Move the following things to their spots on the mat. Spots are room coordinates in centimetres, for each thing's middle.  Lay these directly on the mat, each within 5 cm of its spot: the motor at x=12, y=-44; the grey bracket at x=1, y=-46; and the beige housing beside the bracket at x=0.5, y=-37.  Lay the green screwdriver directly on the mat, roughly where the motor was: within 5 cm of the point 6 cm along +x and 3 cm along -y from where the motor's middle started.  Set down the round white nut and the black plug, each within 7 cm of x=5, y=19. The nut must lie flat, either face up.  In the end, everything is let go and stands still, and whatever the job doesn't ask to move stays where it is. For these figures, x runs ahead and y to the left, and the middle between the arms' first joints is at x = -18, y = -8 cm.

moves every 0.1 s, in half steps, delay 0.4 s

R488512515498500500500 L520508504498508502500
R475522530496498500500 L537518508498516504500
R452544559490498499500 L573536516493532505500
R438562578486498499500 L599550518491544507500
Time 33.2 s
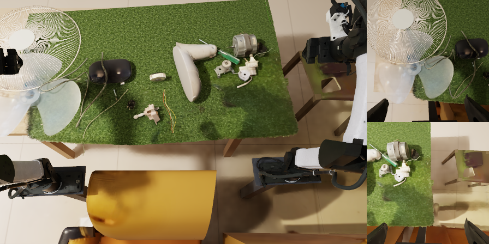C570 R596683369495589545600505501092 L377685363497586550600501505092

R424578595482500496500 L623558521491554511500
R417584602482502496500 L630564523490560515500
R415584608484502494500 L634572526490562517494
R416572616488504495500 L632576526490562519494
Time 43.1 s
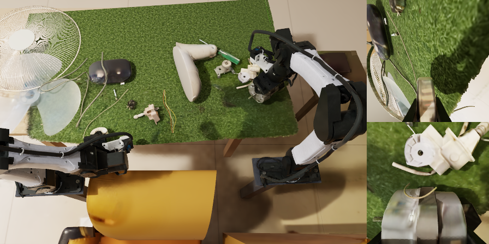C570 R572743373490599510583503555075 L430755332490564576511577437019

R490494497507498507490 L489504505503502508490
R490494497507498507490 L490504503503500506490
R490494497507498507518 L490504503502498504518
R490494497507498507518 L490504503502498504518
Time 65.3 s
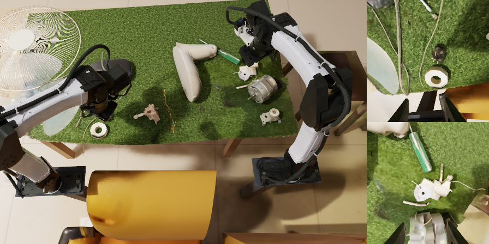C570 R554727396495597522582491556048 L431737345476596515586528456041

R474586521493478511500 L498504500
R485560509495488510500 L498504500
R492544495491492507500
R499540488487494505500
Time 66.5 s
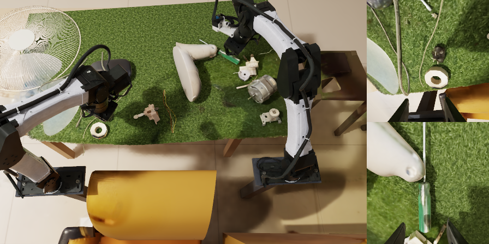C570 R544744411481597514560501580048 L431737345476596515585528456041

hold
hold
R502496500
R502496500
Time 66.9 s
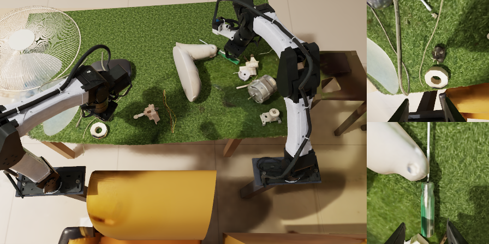C570 R544746411480597512560503580048 L431737345476596515585528456041

R502496500
R500496502
R500494502
R500494502
R498506504
R493520507
R491532505
R490544501
R488560499492502497500
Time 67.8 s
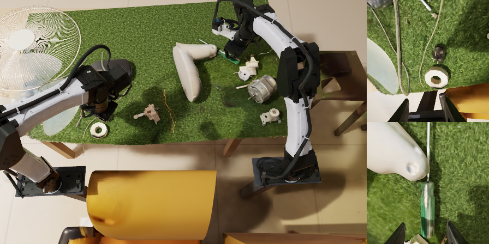C570 R544747411480597512560503580048 L431737345476596515585528456041

R488568499492502497500
R490556495492502497489
R495536491494502497489
R495520493496502498494
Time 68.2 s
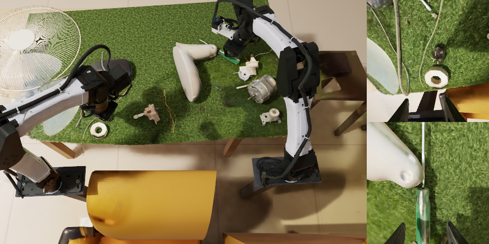C570 R543749413479597515560501580048 L431737345476596515585528456041

R493516493
R493514493
R493514493
R495514493496502498491
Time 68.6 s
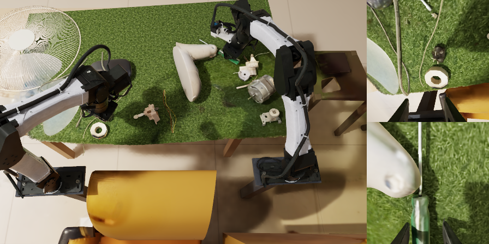C570 R543754414479597514560501580037 L431737345476596515585528456041

R495514493496500498491
R494510495
R498504498
hold
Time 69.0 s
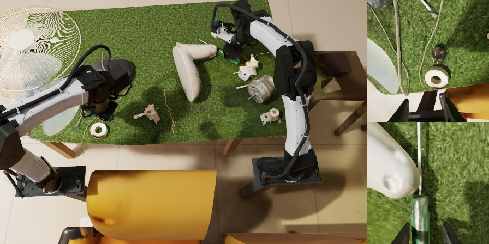C570 R543755413479597514561502579035 L431737345476596515585528456041

hold
R500496500500500500472
R500498500500500500472
R500496500500500500478
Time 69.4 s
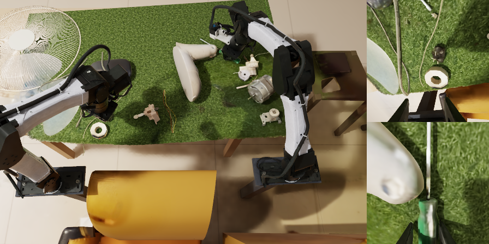C570 R542757413480597512561503579029 L431737345476596515585528456041

R500496500500500500478
R500496500500500500478
R498496502
R498496502
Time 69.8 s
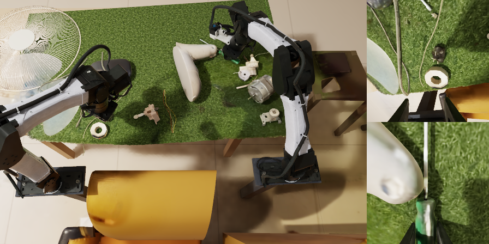C570 R542757413480597512561502579023 L431737345476596515585528456041

R500496504
R498496504
R498496504
R498496504
R500498504
R500498504
R500498504
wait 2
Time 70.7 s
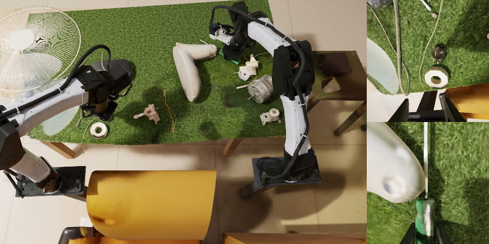C570 R542756413481597512561503579023 L431737345476596515585528456041

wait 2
R507490515502510500490
R511480529502520500490
R517454534498526500490
R523436533496530502490
R527424533497526506490
R537422532499524510490
R558450542501522514490
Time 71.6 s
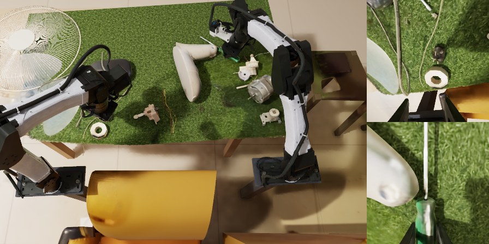C570 R542753415482598512566503575023 L431737345476596515585528456041

R569478549502520520490
R593512550501520514490
R610530545499520508490
R607542533500518498490
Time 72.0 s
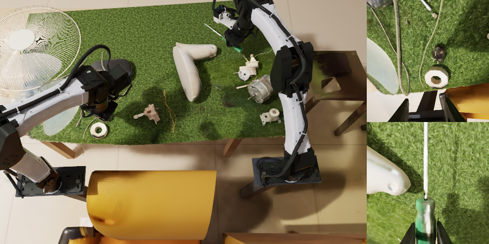C570 R545741419482597513572504569023 L431737345476596515585528456041

R596546522503514492490
R568556503499508490490
R550566485495506489490
R532556485497502492490
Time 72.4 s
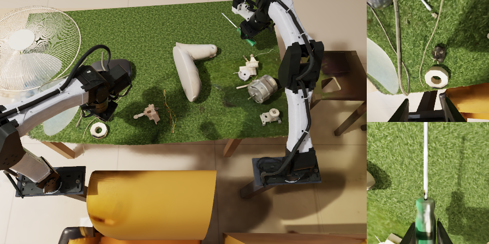C570 R562744428480596518582507557023 L431737345476596515585528456041

R526544487497502494490
R523520492
R521508494
R519506492
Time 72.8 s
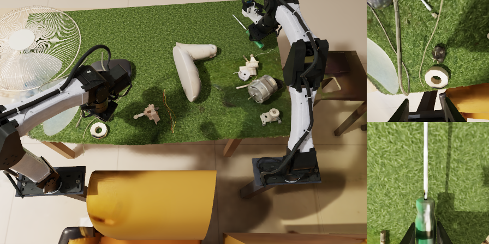C570 R569754429485597518584503554023 L431737345476596515585528456041

R519504492
R519504492498500500523
R519504494498500500523
R517500496500500500519
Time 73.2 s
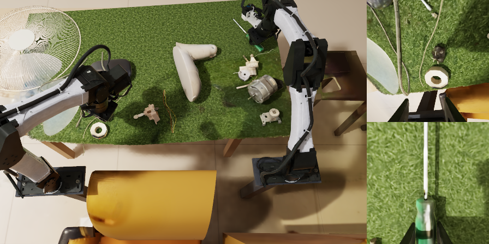C570 R569756429486597519584502554023 L431737345476596515585528456041

R508498497
R502494498
R500492498
R502480496
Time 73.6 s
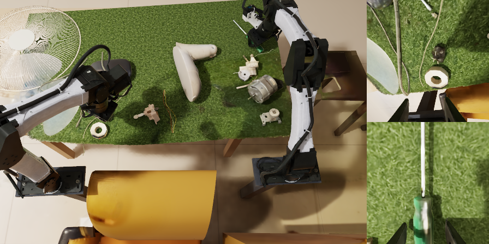C570 R571757429486597518585502553044 L431737345476596515585528456041

R505466494
R507444493
R509420495
R505422509510500501500
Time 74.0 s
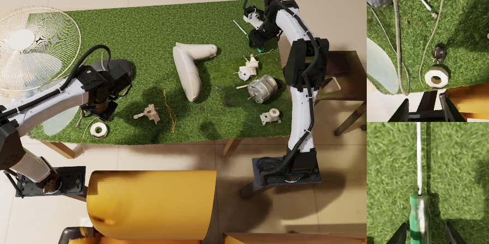C570 R571757428486597518584502554044 L431737345476596515585528456041

R500430522514500501500
R498446520512500501500
R496460516510500501500
R497464514510500501500
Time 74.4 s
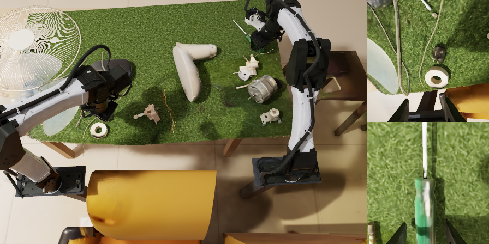C570 R573754425487598513585505553044 L431737345476596515585528456041

R497464514510500501500
R497466514508500501500
R499472512508500501500
R497486506
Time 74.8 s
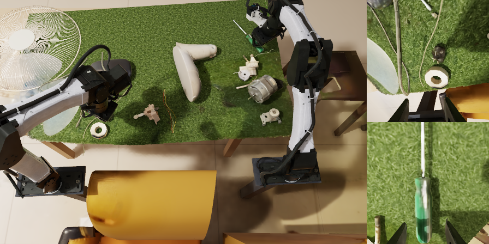C570 R573751426487598514585504553044 L431737345476596515585528456041

hold
R498506498
R498508498
R498508498
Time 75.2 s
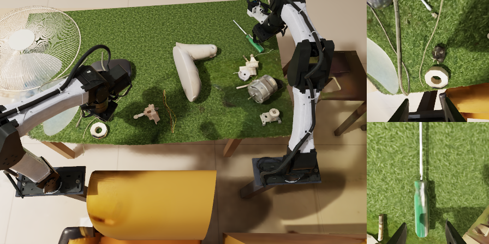C570 R573747427486597518584502553044 L431737345476596515585528456041

R498508496
R498508496
R498508496
R498508496
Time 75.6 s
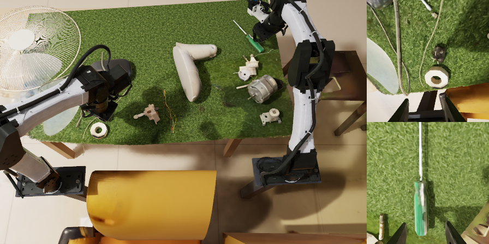C570 R573746428486597519584501553044 L431737345476596515585528456041

R500508496
R500506496
R500504498
hold
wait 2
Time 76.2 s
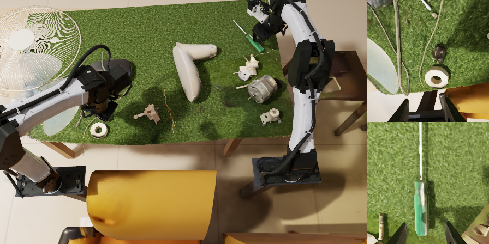C570 R573747427486597519584502553044 L431737345476596515585528456041

R485492486 L482492500500494498500
R471484473 L464482500503490494500
R447464446504504498500 L428460501505480486500
R417444431508504499500 L403438500510476477500
R391432408508504501500 L383422500515470471500
R384432400508508503500 L378420497515470469500
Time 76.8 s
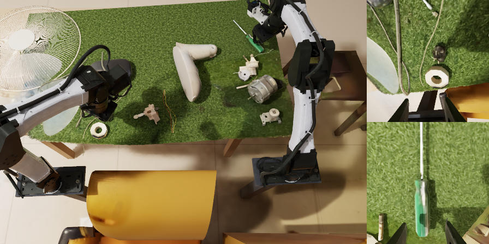C570 R573748426486597518585502553044 L429738345475596513586529457041

R385442390504512504500 L374424497515470469500
R389450390502514504500 L376426497515474469500
R389458390502516504500 L383424500519478470500
R387462390501518506500 L391418509525480470500
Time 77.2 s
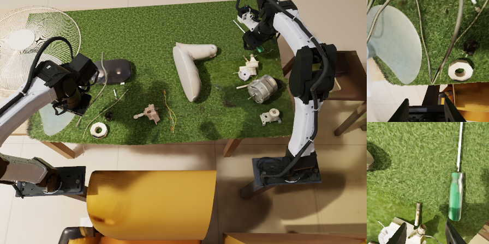C570 R559740413486597521584501554044 L410728346480597515594523475041

R384466392501520506508 L414424511527488475500
R384470394501520506508 L434432513526494479500
R384478394502522504510 L472452513520504484500
R386486394502524502506 L496468516515508489500
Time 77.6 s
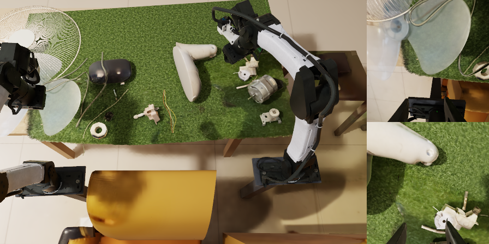C570 R536730391483596523584503554044 L381717345487598517599512505041

R386496396502526500507 L511480515511510493500
R381500403504526500505 L511480513511506495500
R372506416508528499500 L509480513511504495500
R367526422506528497500 L507480513511504495500
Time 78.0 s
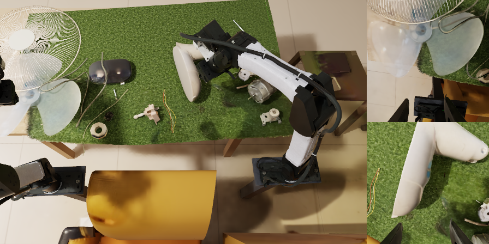C570 R514725372480595524586505551057 L372710345493597522599505511041

R374546431507528493500 L505484511509502495500
R382550440509528493500 L503490506506500497500
R405556464509524495500 L502494502
R425560484510520497500
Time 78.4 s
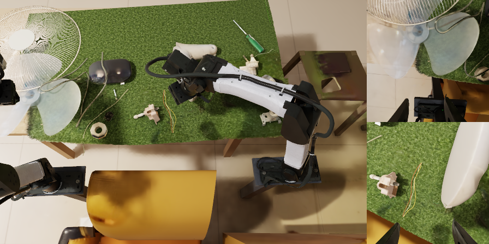C570 R493724353480594527588505547061 L373709346495597524600503509041

R457568510508516497500
R471572525506512497500
R484556520506508497500
R496542516505506492500
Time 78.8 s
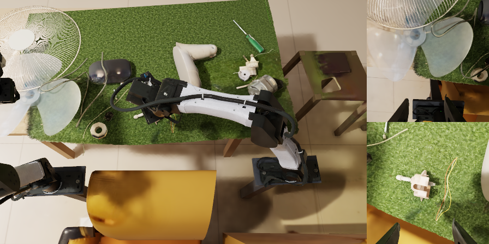C570 R477730343484594530591503541061 L373708346496596526600501509041

R503532512503504490500
R505532511503504490500
R503532508503504492500
R503530508503504492500
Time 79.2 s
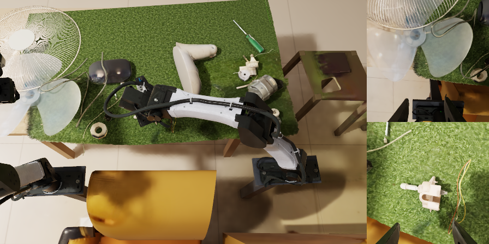C570 R472736344483593532593504537061 L373708346497596526600501509041

R503526508503502492500
R501514506
R498500504
R496492504
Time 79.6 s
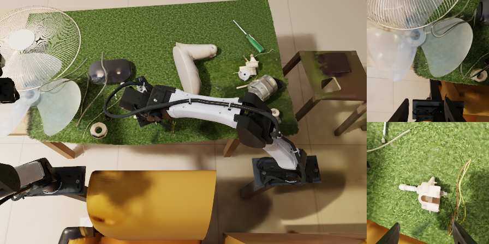C570 R472739345485593532593502536061 L373708346496596527600501509041

R496492502
hold
hold
hold
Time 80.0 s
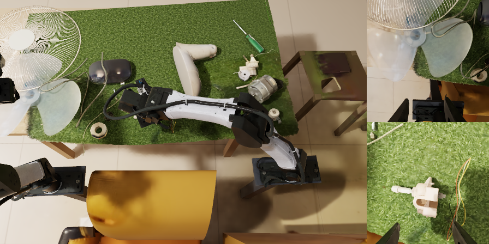C570 R472741345488593534593500535061 L373708346496596527600501509041

R498512504500502500500
R495524508500504500500
R493536511
R493540513500506502500
R494544517
R500548522
R508544517498502496492
